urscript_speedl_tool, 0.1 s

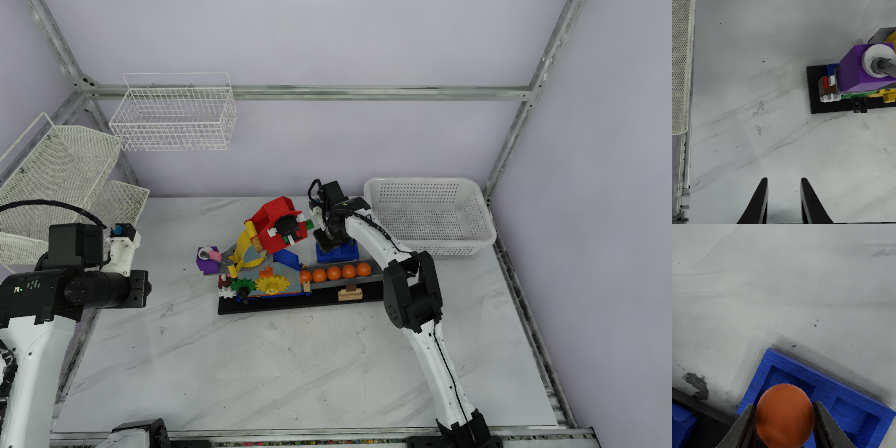R -13 840 642, -23 92 33, 83 1 56, 39. L -370 623 363, 0 85 52, 100 -1 2, 21. Camera 891, 1 76 65, 100 -1 0

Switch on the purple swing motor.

speedl(in_tool([0.000, 0.000, 0.000, 0.00, 0.00, 0.00]), a=5) # right
rq_move(158) # right
speedl(in_tool([0.000, 0.000, 0.000, 0.00, 0.00, 0.00]), a=5) # left
rq_move(198) # left
